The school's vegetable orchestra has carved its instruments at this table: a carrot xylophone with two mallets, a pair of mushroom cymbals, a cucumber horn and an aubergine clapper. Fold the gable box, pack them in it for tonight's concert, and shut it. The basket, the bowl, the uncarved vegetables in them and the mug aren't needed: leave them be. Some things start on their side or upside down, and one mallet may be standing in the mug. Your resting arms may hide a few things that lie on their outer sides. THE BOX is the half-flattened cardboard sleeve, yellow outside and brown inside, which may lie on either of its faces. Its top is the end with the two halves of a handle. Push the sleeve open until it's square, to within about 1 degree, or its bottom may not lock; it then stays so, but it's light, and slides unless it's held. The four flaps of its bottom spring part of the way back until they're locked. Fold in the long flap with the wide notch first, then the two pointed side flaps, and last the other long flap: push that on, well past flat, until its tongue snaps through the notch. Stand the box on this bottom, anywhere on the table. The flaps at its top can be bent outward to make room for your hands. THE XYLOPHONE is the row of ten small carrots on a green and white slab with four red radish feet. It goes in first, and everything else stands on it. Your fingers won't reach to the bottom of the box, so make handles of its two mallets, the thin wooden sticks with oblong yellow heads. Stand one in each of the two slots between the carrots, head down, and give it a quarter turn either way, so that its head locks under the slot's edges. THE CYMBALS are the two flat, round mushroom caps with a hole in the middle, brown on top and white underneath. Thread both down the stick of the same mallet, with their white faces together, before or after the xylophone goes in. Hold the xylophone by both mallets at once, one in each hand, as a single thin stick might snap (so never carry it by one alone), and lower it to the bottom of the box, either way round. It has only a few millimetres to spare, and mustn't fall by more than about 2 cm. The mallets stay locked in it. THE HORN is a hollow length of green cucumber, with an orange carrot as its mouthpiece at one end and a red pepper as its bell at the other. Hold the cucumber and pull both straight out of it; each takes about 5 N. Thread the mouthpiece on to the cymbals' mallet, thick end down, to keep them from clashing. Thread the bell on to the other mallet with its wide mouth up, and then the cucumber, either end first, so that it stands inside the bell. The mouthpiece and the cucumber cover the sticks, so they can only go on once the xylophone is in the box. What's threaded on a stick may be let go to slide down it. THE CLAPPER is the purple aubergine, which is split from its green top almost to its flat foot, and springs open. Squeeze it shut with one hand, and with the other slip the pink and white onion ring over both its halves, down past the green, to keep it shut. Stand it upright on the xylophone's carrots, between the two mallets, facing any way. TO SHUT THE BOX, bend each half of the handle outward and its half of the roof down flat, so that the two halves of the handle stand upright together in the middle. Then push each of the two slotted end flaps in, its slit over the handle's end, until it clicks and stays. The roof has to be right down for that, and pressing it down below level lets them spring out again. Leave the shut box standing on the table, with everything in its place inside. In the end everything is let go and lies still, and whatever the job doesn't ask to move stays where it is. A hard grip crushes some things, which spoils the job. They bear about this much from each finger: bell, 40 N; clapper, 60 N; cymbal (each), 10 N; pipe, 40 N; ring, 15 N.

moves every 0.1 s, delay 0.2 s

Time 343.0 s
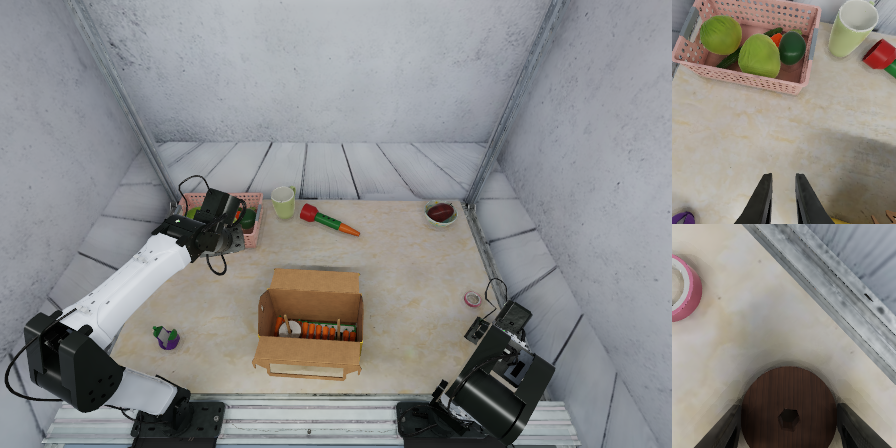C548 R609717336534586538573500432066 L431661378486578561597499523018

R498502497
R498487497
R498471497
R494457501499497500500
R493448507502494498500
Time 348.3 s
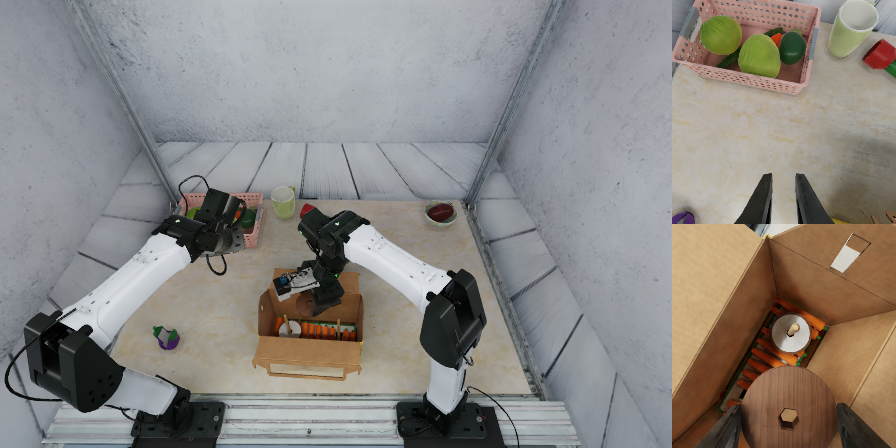C548 R484673339460589480455500589065 L431661378486578561597499523018

R487489503501499507500
R488490503501499507500
R489490502501499507500
R489491502501499506500
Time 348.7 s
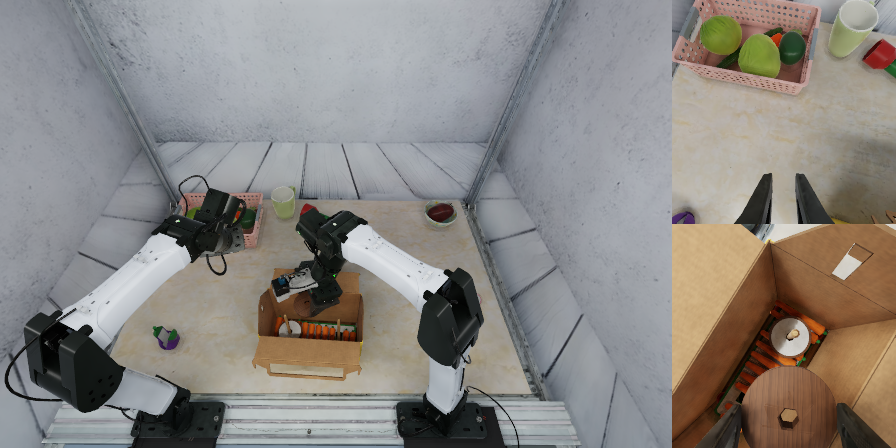C548 R483672340460589479454500589065 L431661378486578561597499523018

R491491502501500505500
R493494501501500504500
R496498500
hold
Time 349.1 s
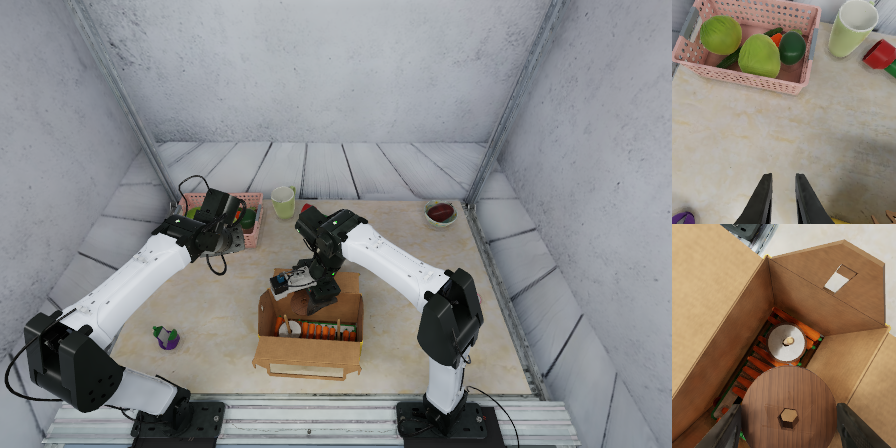C548 R481670340456587479453497588065 L431661378486578561597499523018

hold
hold
R502501499
R502500499
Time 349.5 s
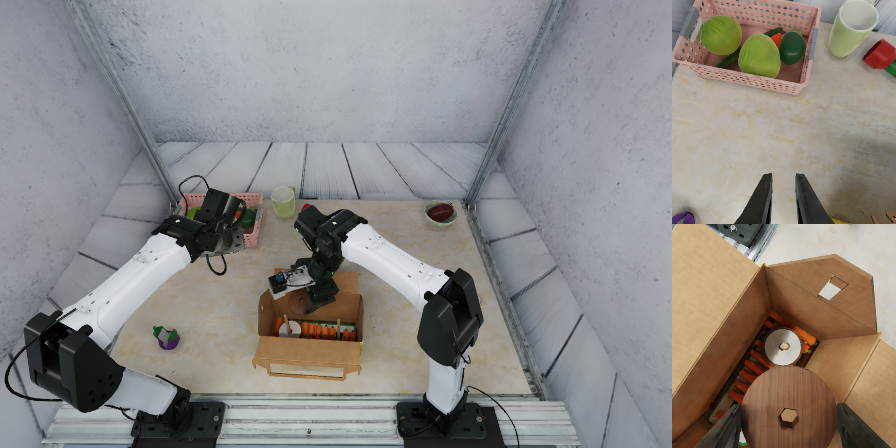C548 R480670340455587480453496588065 L431661378486578561597499523018

R502501499
R502501499
R502500499
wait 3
R492501495
R484503491
R484503492
R485504494
R487505498
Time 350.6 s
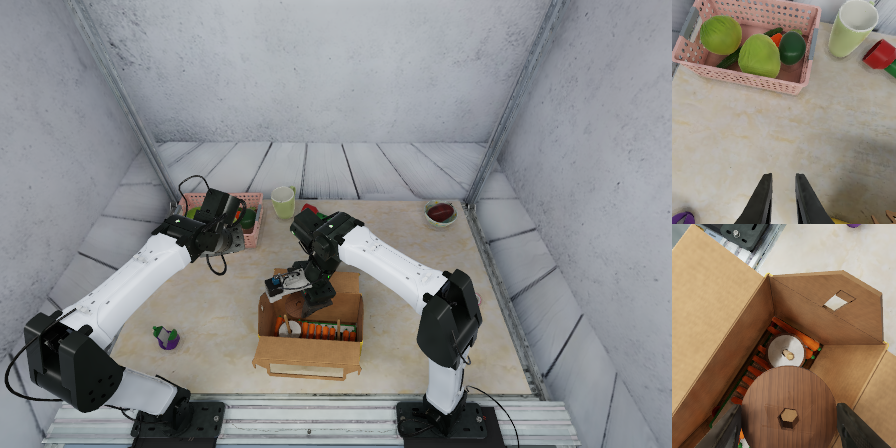C548 R477670336455587478452497587065 L431661378486578561597499523018

R487506499
R487507499
R491508503
R491508504
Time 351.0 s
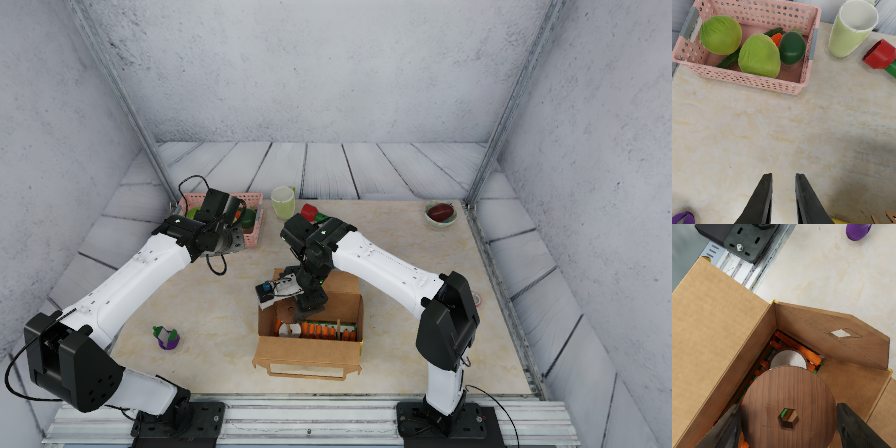C548 R473670333454586478452497588065 L431661378486578561597499523018

R491507504
R491506504
R493508505
R495510508
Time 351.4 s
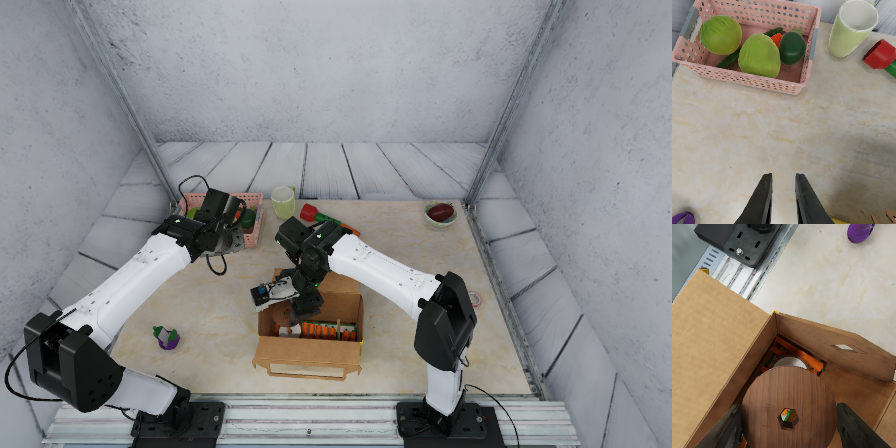C548 R471671332454586478452498588065 L431661378486578561597499523018

R496509508
R497510507
R498509506
R499509506
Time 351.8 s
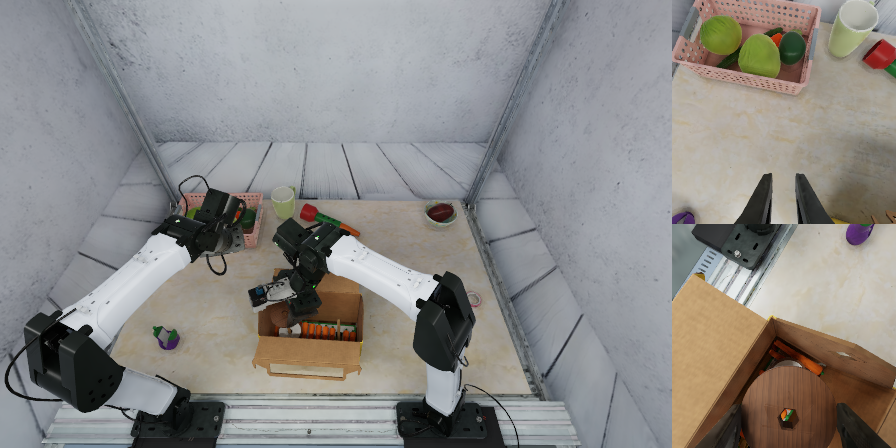C548 R470671333454586478453497588065 L431661378486578561597499523018

R499509505
R499509505
R499508505
R500505503
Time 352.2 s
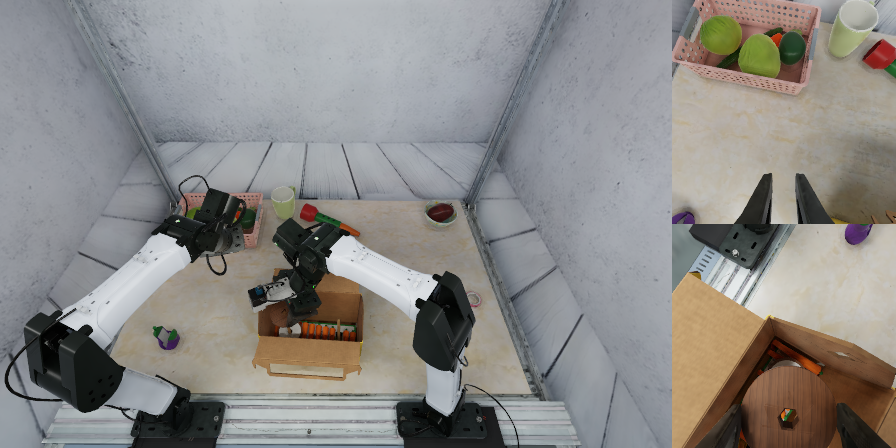C548 R470672333454586479453496588065 L431661378486578561597499523018

R500502502
hold
hold
hold
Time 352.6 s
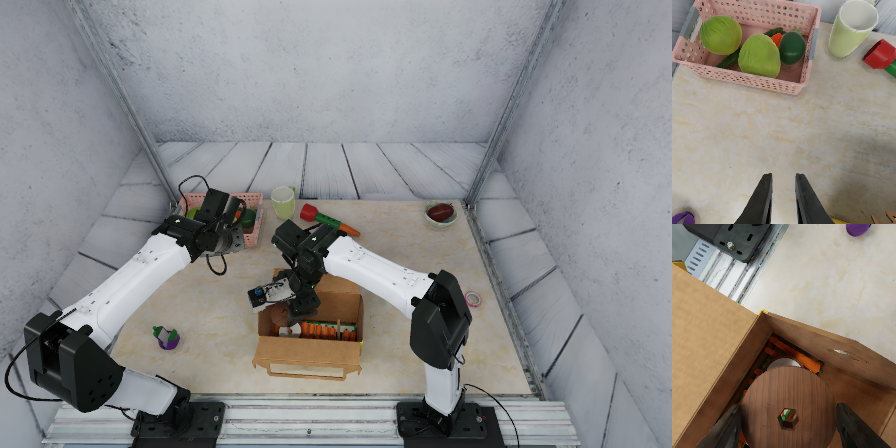C548 R470674334455587480453497588065 L431661378486578561597499523018

R499499500
R499499501
R499501501
R499504501
R499506502
R500509503500501501500
R501511503
R501510503
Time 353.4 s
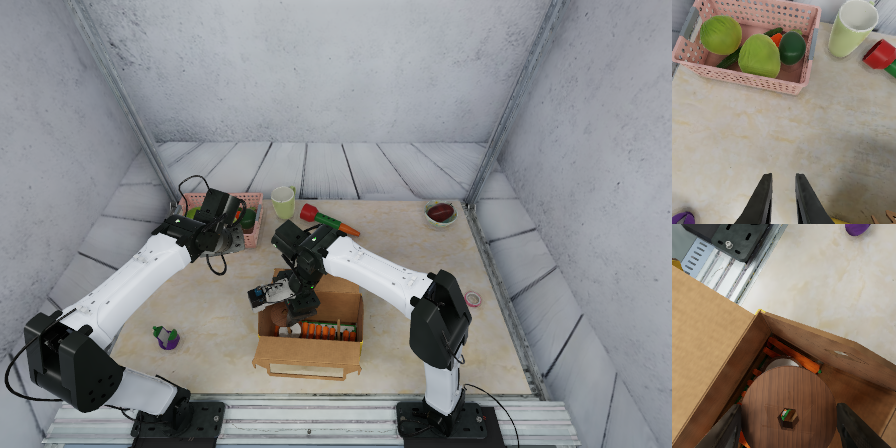C548 R470675334455587480453496588065 L431661378486578561597499523018

R499504502
R499504502
R499505502
R500508501
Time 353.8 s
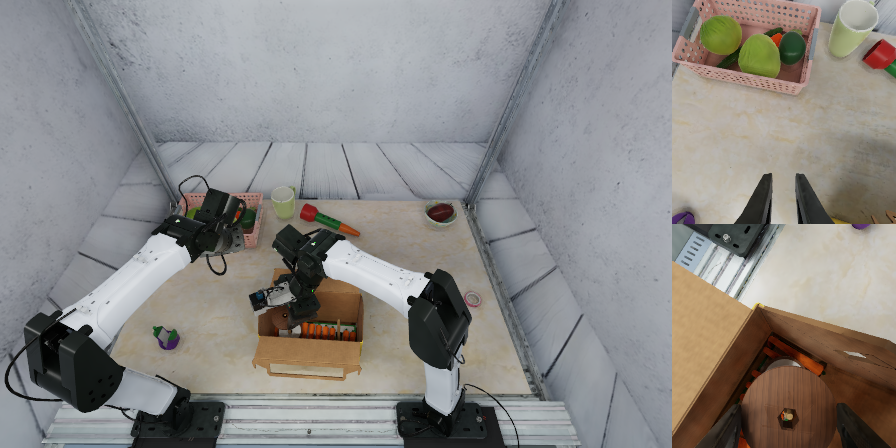C548 R470678334455587480453496588065 L431661378486578561597499523018

R500505501
R500502501
hold
hold
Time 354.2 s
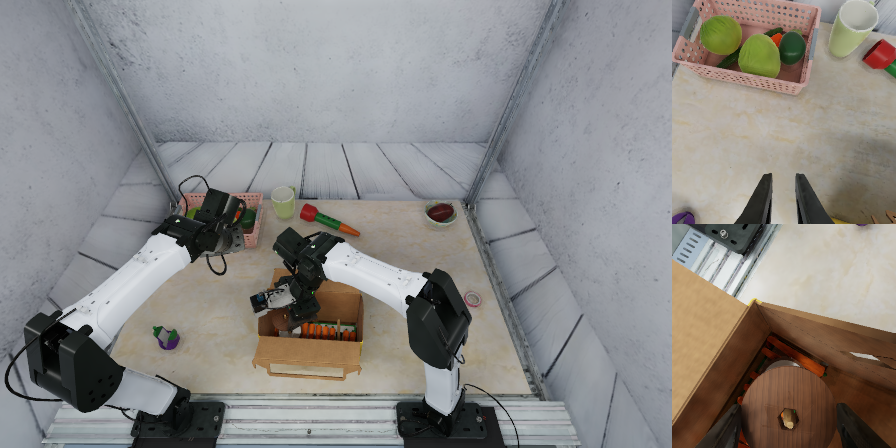C548 R470680334455587480453496588065 L431661378486578561597499523018

hold
hold
R501499501500500500511
R501499500500500500511
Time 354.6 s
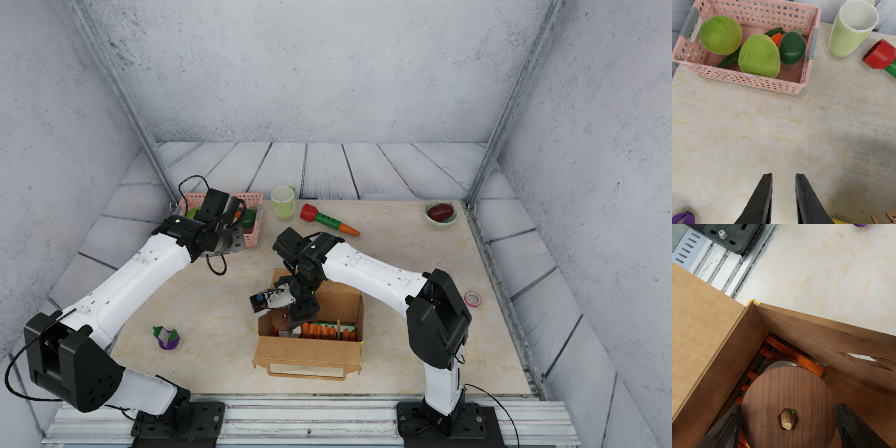C548 R469680335455587480453496588065 L431661378486578561597499523018

R501499500500500500507
hold
hold
hold
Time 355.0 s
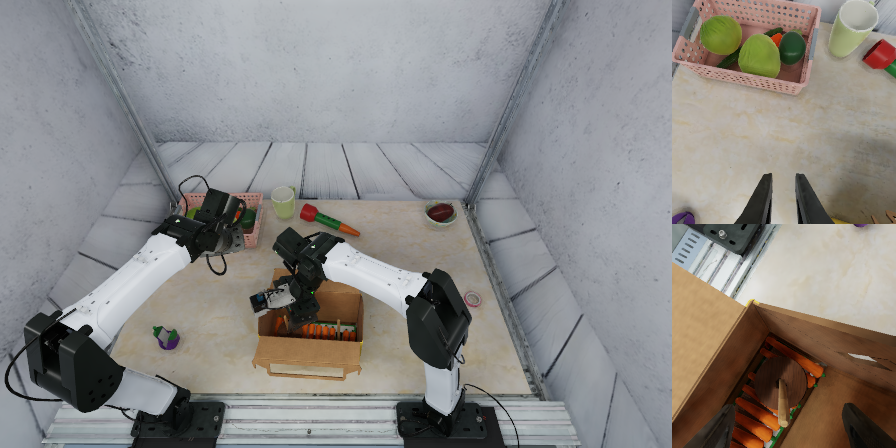C548 R469680335455587480453496588076 L431661378486578561597499523018

R505485502
R508471503
R510458504
R511451503
R510467498
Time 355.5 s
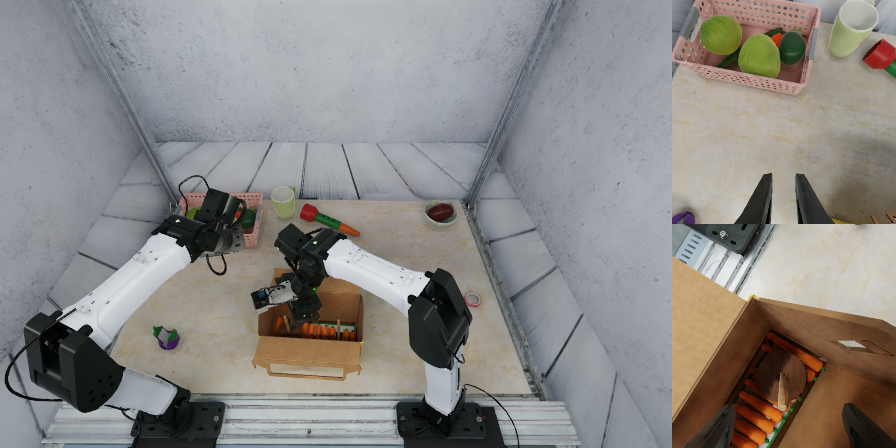C548 R471675337455587481455496589076 L431661378486578561597499523018

R508482494
R506494492498498499500
R503495494
R500494496
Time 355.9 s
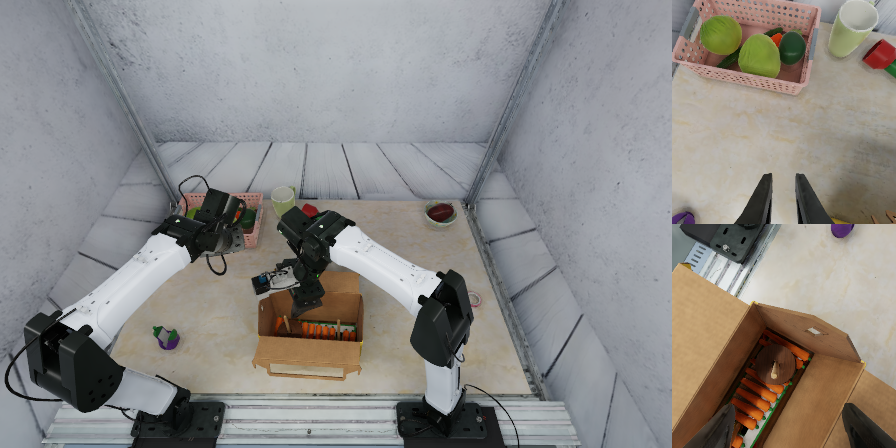C548 R473668337455587481455497589076 L431661378486578561597499523018

R499494497
R499494498
R499494498
R499494499
R499494499
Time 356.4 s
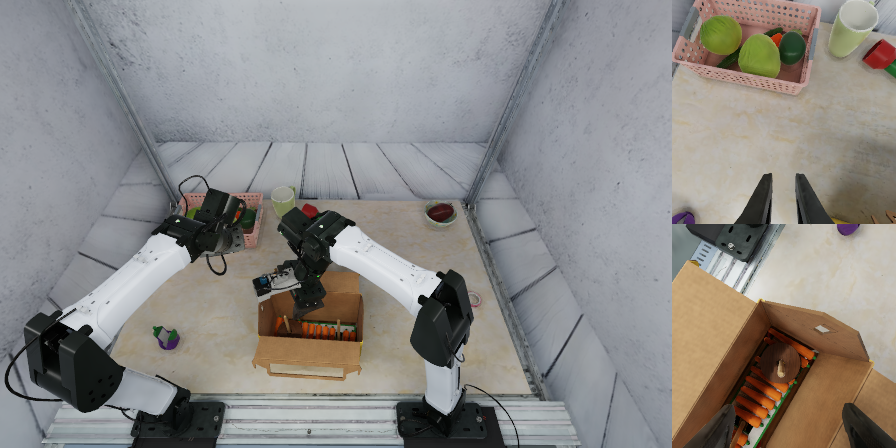C548 R473668337455587480455497589076 L431661378486578561597499523018

R499495500
R499496500
hold
hold
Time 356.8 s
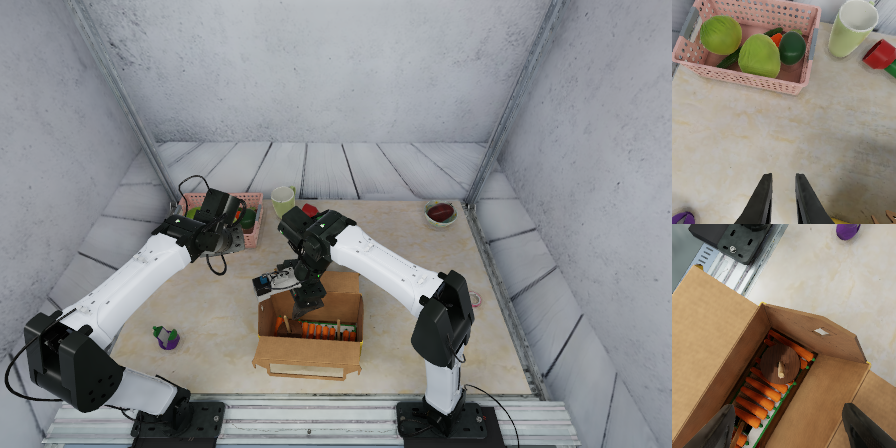C548 R473666337454587481454496589076 L431661378486578561597499523018

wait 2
R504500515501504501500
R507500530502507502500
R510500542503511503500
R507502534502508502500
R504505534502508502500
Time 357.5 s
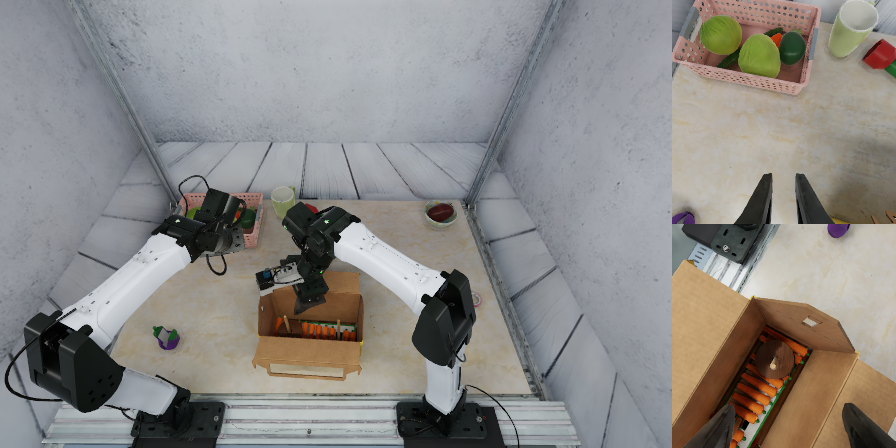C548 R476665343452586485460493591076 L431661378486578561597499523018

R504507538502509502500
R505509545503510502500
R504512538501509501500
R503512538501509501500
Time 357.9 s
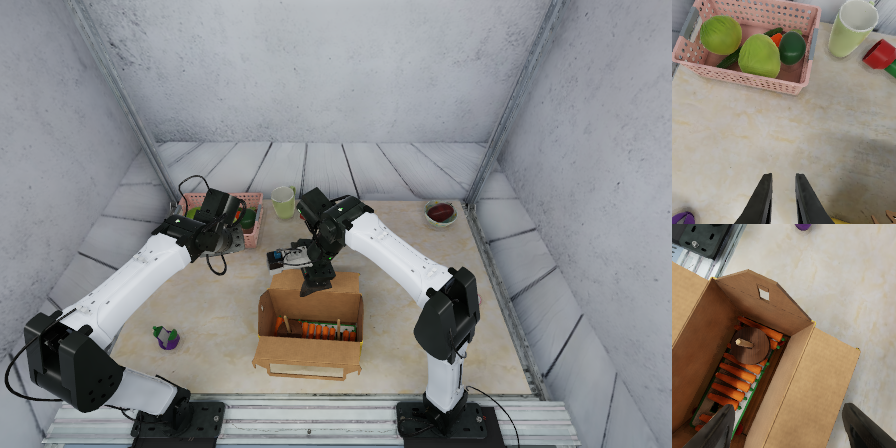C548 R479663353447585493469489594076 L431661378486578561597499523018

R503511541502510502500
R505510548502512502500
R504511539501510502500
R504512540501510501500
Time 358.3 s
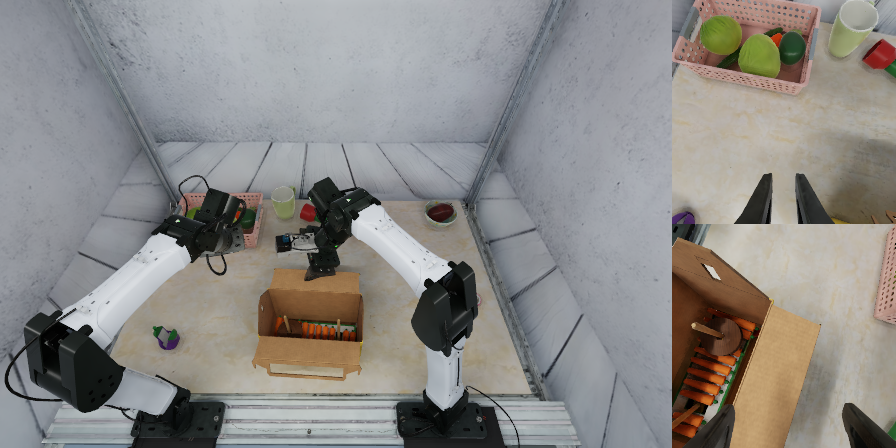C548 R481663364445583500477485596076 L431661378486578561597499523018

R504514541501511502500
R506514549502513502500
R506514540501511501500
R505517541502511501500
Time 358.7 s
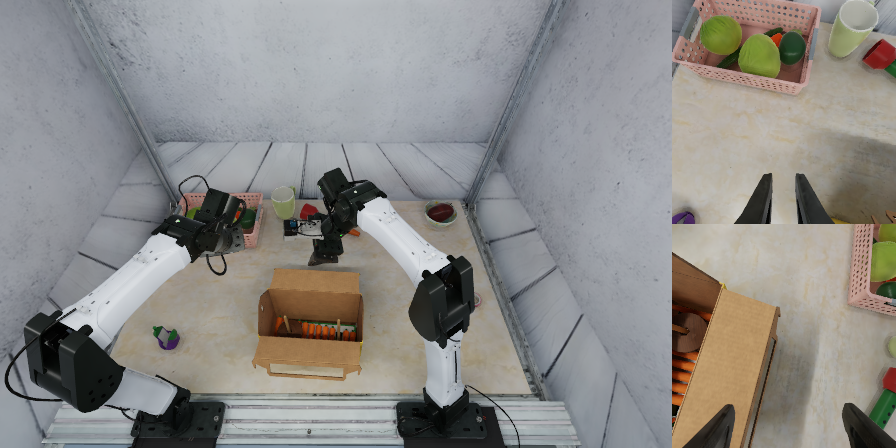C548 R484663375443581508487481597076 L431661378486578561597499523018

R505520542502511501500
R506524548503513502500
R509530553503514502495
R509534553503514502495
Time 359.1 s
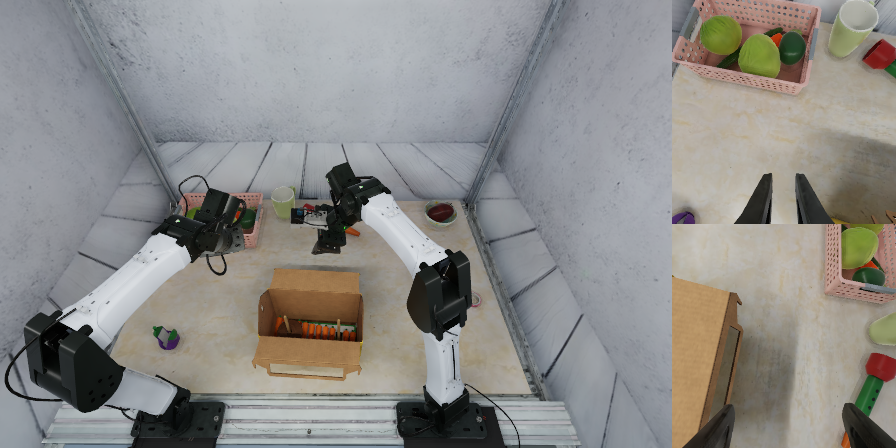C548 R486665385441579515496479598076 L431661378486578561597499523018

R509539551503514501500
R506535537501511500500
R507538537501511499500
R508539540502512500500
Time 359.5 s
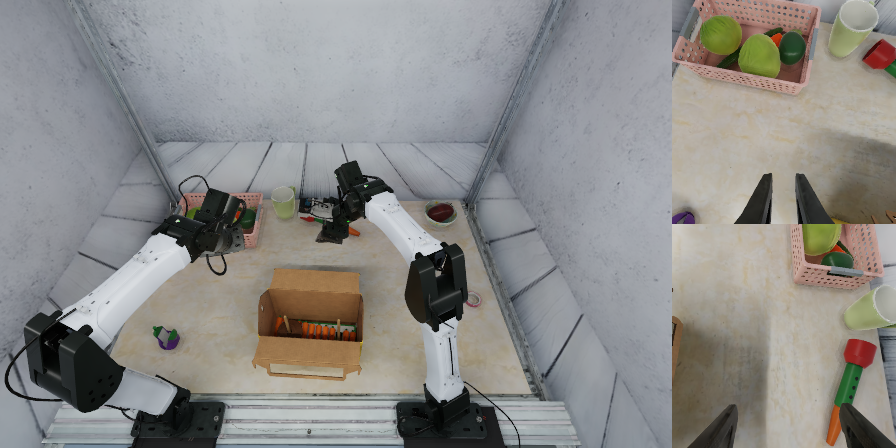C548 R489670398440576524507475597071 L431661378486578561597499523018

R510544546502513500500
R510541537500512500500
R510541537501512500495
R510539539502512501495
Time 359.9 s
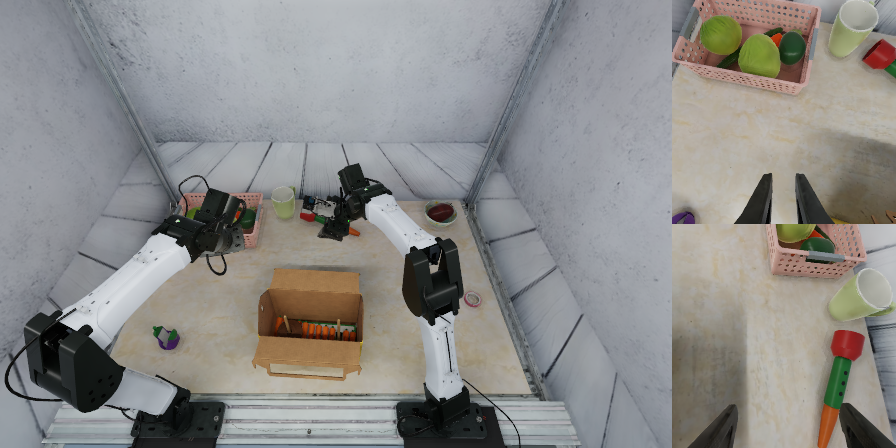C548 R491677407441575531515473595071 L431661378486578561597499523018

R511542545503513501495
R511539537501512500500
R511538538501512501494
R510533540503512502495
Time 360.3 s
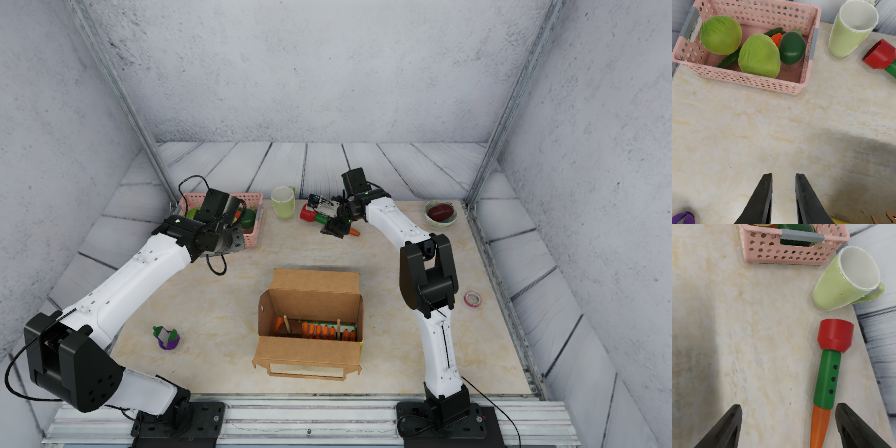C548 R493685416442573536523472593065 L431661378486578561597499523018

R510533545505513502500
R510530539504512501500
R510528535503511501500
R508523532504510502500
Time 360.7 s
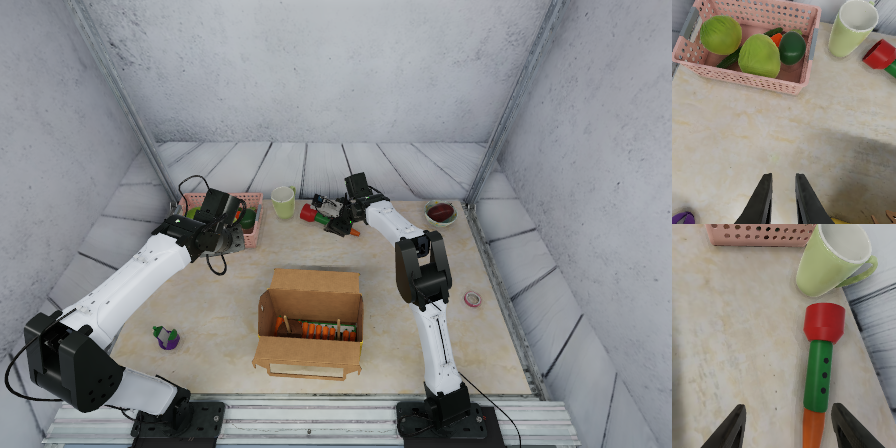C548 R495692425444571542531471591060 L431661378486578561597499523018

R508521531504510502500
R509523528503509501500
R508523525502508500500
R508521522502508500500
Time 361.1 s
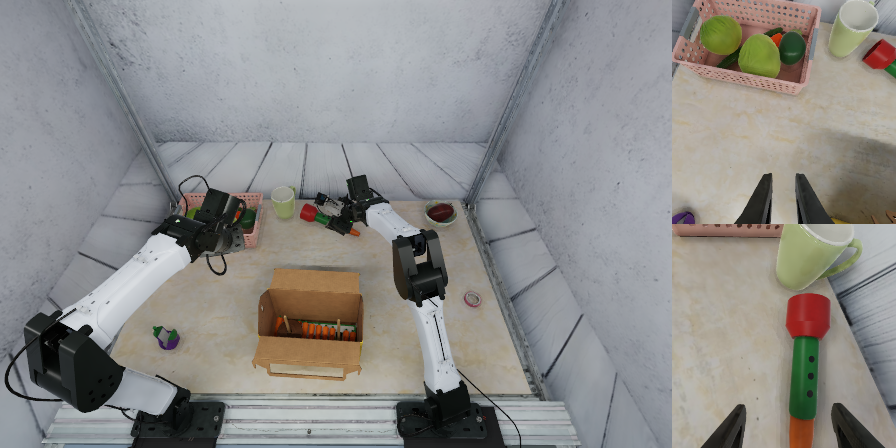C548 R496695431444569547536469588060 L431661378486578561597499523018

R507520520502507500500
R507520519501507500500
R508521519501507500500
R508522519501507500500
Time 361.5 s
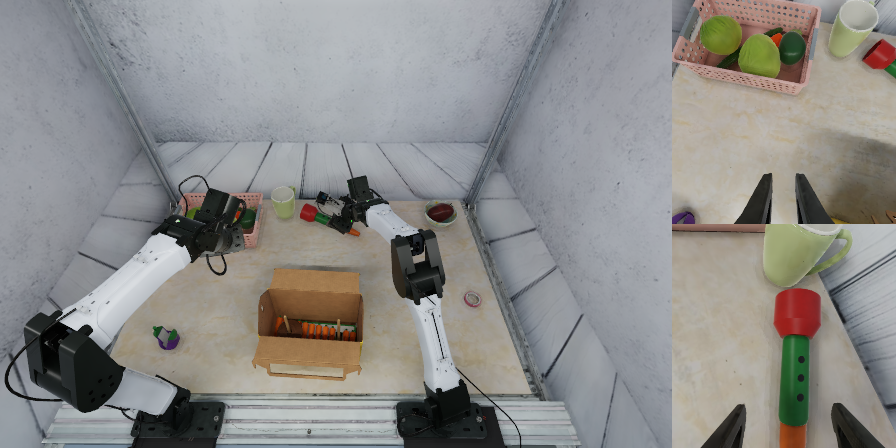C548 R497696434445567549538468587060 L431661378486578561597499523018

R508521515501507500500
R507519513501506500500
R506517511500506499500
R506518510500505499500
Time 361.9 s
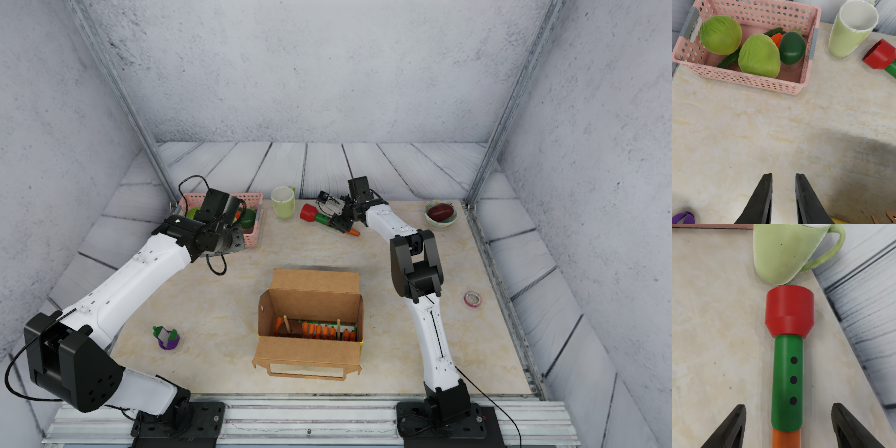C548 R497697436445566551540468586060 L431661378486578561597499523018

R507518509500505499500
R506518509500505499500
R506517507499504499500
R504512505499503499500
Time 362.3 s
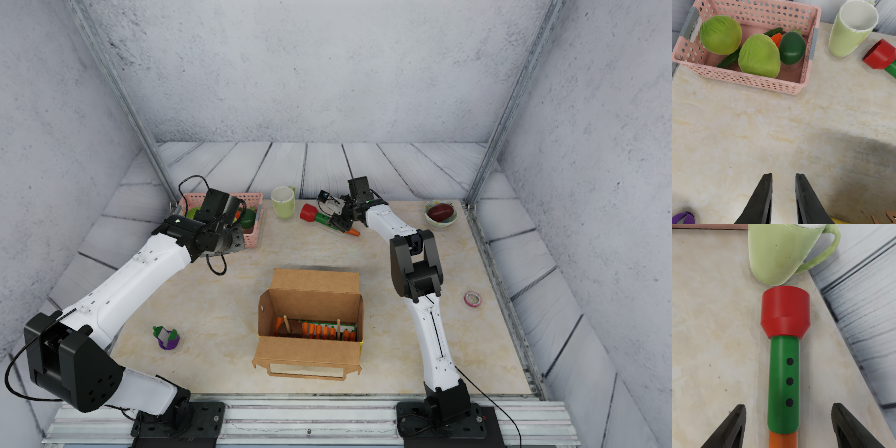C548 R498699438446566552542467585060 L431661378486578561597499523018

R502505503
R500498502
R499494502
R499495501
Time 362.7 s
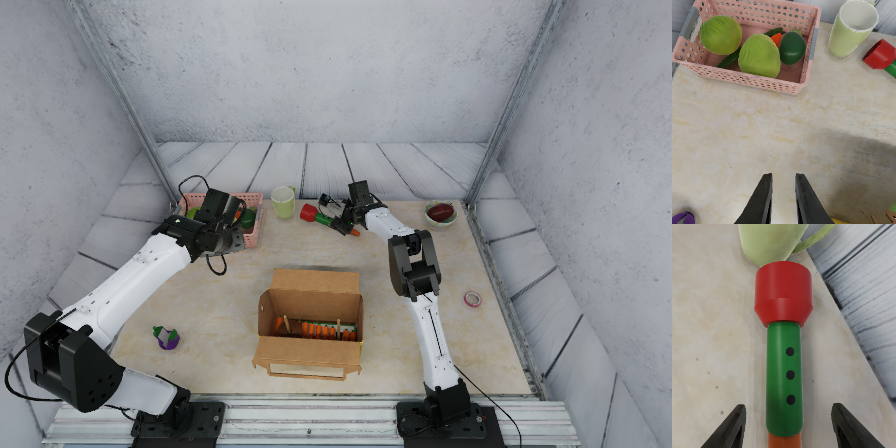C548 R499703439449568553544468584060 L431661378486578561597499523018

R499496500
R499497500
R499497499
R499497499
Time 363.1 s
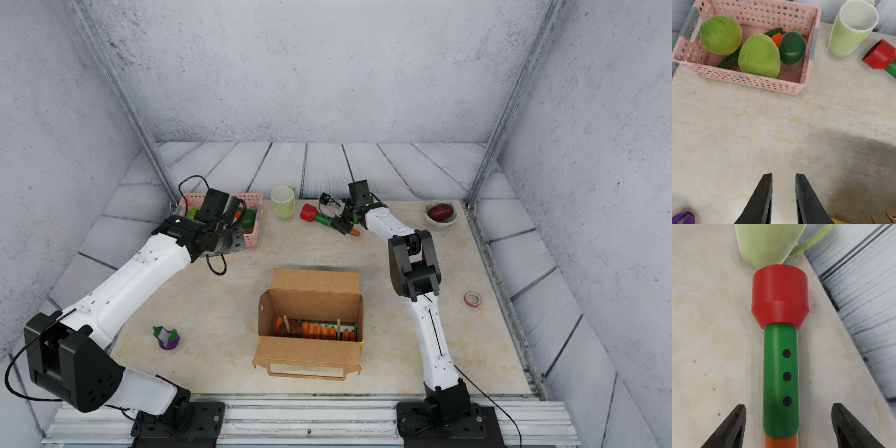C548 R499702439449567553544467584060 L431661378486578561597499523018

R499498499
R499498499
R499498499
R489508504
R479518509
R474527512500499500500
R475537507497499499500
R480538504495499499500
R488528503496500499500
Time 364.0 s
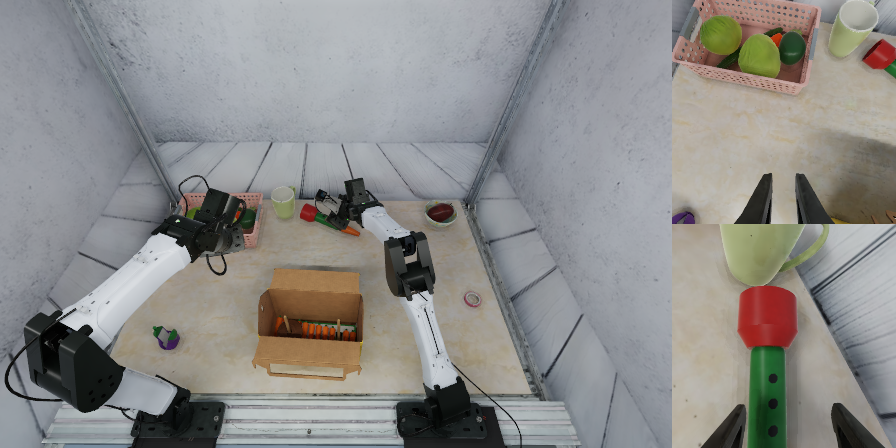C548 R493705444447564555544465583060 L431661378486578561597499523018

R494520503497501499500
R497516499497501499495
R497514498497501499495
R498515496496501498490
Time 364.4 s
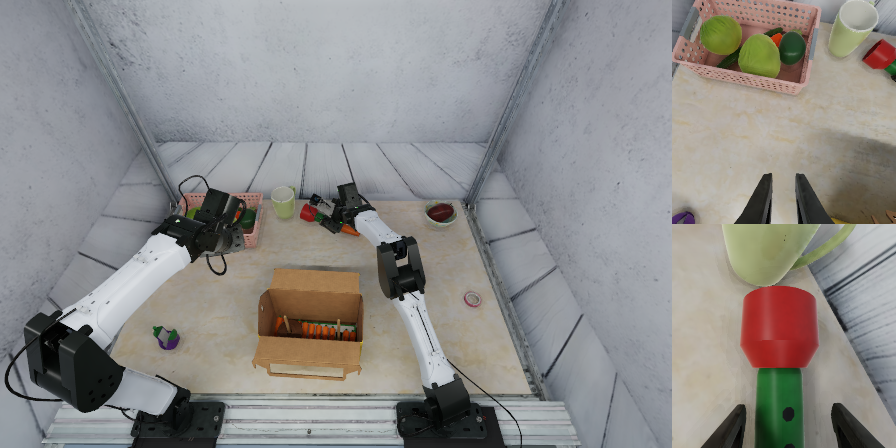C548 R490708446446564555543465583058 L431661378486578561597499523018

R498515496496500498491
R498516495496500498495
R498517495496500498500
R498516495496500498500
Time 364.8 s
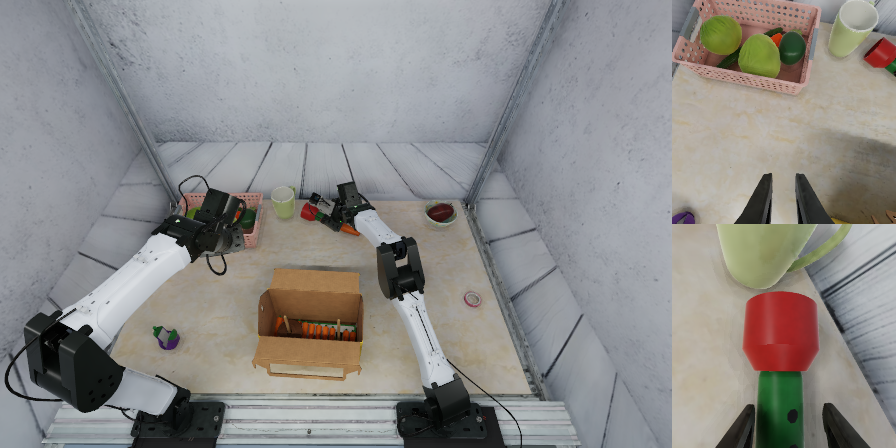C548 R490708447447564555544465583047 L431661378486578561597499523018

R498512496
R499506497498500500495
R499505496498500500495
R498505496498499500490
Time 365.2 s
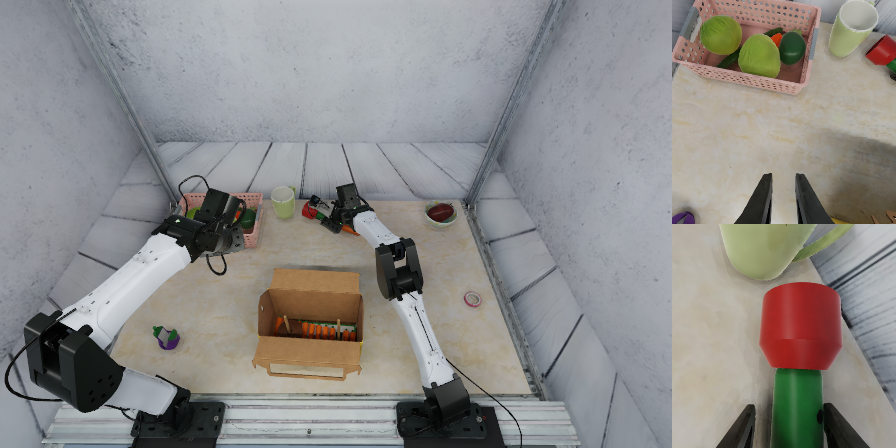C548 R490711446448566554544466583045 L431661378486578561597499523018

R498505495498499500490
R498505495498499500490
R499506495498499500490
R499505495498499500495
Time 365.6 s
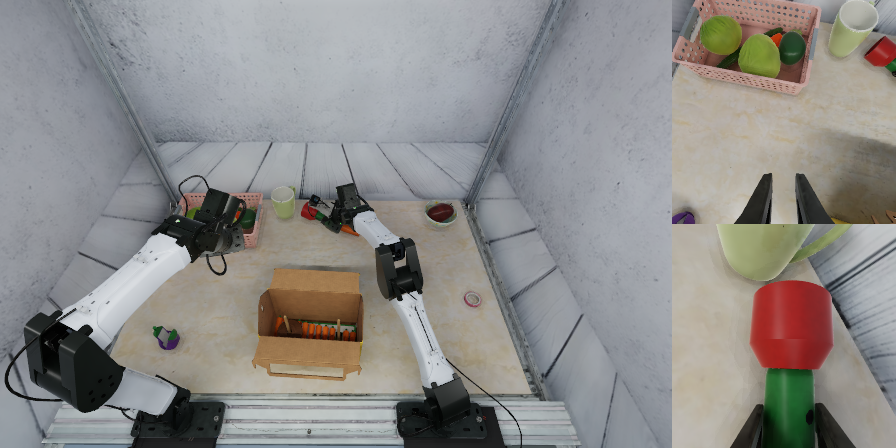C548 R490711447448566555544466583035 L431661378486578561597499523018

R499505495498499500495
R505492492497500500495
R510478489497500500505
R510478490
